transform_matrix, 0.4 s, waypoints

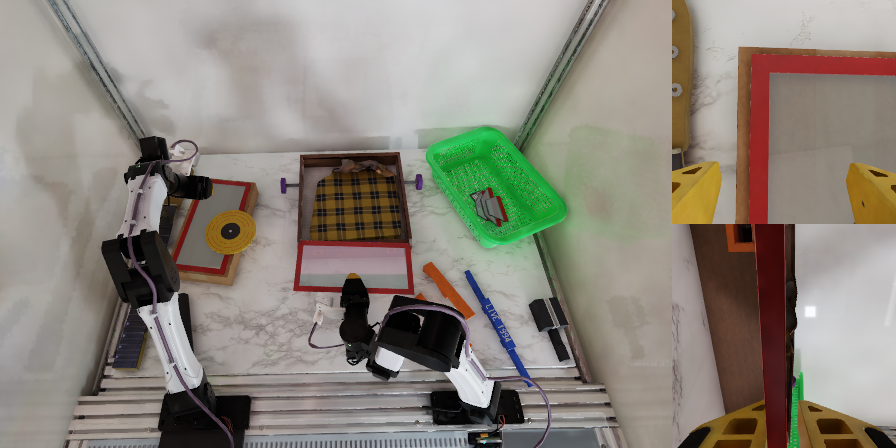R 292 -35 80, 100 4 -7, 7 -1 100, 11. L 555 391 119, 51 -13 -85, -15 -99 5, 60. Camera -104 1 986, 52 0 -85, -2 -100 -1
right matrix: -0.039 0.071 0.997 0.292 0.999 -0.011 0.039 -0.035 0.013 0.997 -0.070 0.080; gripper: 0.011
left matrix: 0.845 -0.153 0.512 0.555 -0.103 -0.987 -0.126 0.391 0.524 0.054 -0.850 0.119; gripper: 0.060

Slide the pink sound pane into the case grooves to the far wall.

right matrix: -0.004 0.085 0.996 0.288 1.000 0.027 0.002 -0.039 -0.027 0.996 -0.086 0.073
left matrix: 0.845 -0.153 0.512 0.555 -0.103 -0.987 -0.126 0.391 0.524 0.054 -0.850 0.120
